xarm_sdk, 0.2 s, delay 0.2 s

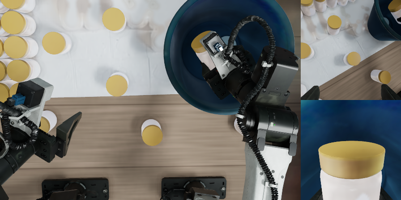R 407 -188 174, 44 30 -85, 62 -78 5, 54. L 318 135 305, 43 -46 -78, -43 -86 26, 75. Camera 431 -17 855, -18 -3 -98, 0 -100 3
right.set_servo_cartesian([407.1, -187.7, 174.5, 176.8, -31.9, 40.4])
right.set_gripper_position(493)
left.set_servo_cartesian([318.0, 135.0, 304.9, 161.3, -34.5, -15.8])
left.set_gripper_position(680)

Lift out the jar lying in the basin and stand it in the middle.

right.set_servo_cartesian([391.5, -145.7, 250.9, 171.8, -49.1, 61.7])
right.set_gripper_position(381)
left.set_servo_cartesian([343.3, 84.9, 327.6, 152.2, -44.8, -24.6])
left.set_gripper_position(669)
